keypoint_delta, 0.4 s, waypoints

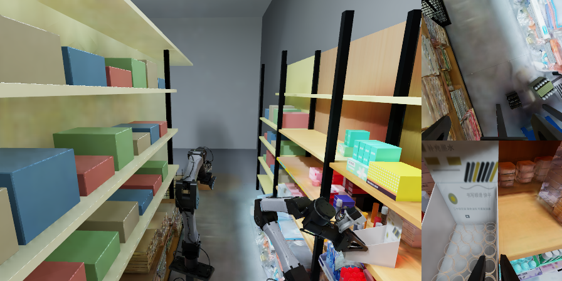R 513 512 678, 91 33 -24, -26 2 -97, 18. L -36 531 1214, 16 88 44, 93 1 -37, 92. Camera 574, 0 21 98, 100 0 0

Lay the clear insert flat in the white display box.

R500499499499499493497498493 L500500500
